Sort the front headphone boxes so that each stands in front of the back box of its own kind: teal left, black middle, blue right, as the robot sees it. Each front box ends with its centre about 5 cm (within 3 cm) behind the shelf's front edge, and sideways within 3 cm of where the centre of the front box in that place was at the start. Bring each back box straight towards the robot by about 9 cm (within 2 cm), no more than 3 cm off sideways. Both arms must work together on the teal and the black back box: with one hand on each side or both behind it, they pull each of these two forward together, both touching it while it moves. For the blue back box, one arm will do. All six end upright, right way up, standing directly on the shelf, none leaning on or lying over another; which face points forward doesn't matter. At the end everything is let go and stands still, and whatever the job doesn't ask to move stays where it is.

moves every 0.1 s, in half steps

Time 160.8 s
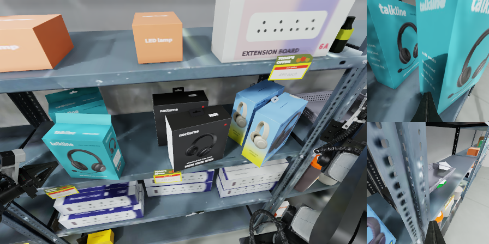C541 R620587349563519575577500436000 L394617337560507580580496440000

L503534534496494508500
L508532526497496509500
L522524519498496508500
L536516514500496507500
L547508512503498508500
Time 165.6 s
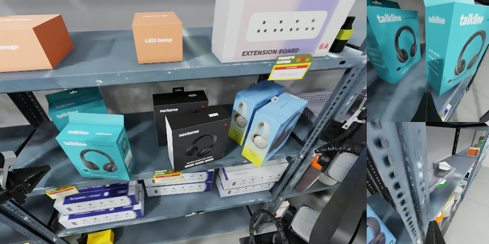C541 R620587349563519575577500436000 L394612330559513580580499440000

done
